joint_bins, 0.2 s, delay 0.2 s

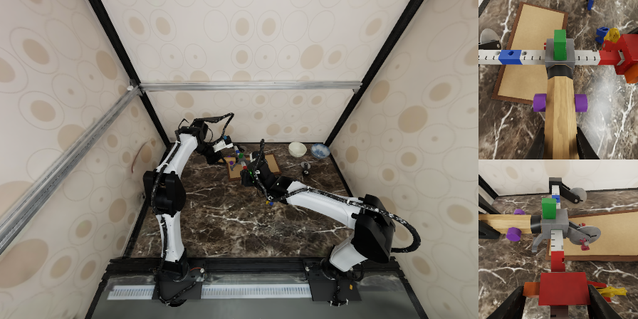R joints 49 97 71 -11 21 32, 361 18 192, 75 33 -58, 22 -94 -25, 58. L joints -9 122 118 -73 36 57, 434 140 195, 9 -61 -79, -95 -30 12, 28. Camera -55 64 799, 63 -1 -77, -1 -100 0

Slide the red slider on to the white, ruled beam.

127 130 130 129 128 127 147 128 128 128 128 128 128 0
